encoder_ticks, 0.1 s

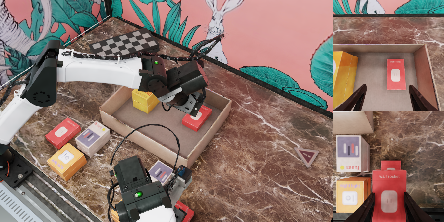R joints 60 49 36 -63 22 56, 134 -202 93, 42 0 -91, 1 -100 1, 52. L joints -46 135 120 -46 -30 -39, 453 -43 109, 65 4 -76, 3 -100 -3, 76. Camera -98 -377 813, 52 39 -76, 60 -80 0
2726,2610,2461,1332,2296,2683,52,1528,3579,3412,1521,1707,1601,76

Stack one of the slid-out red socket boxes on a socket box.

2723,2596,2450,1331,2306,2679,44,1525,3582,3420,1523,1705,1595,76
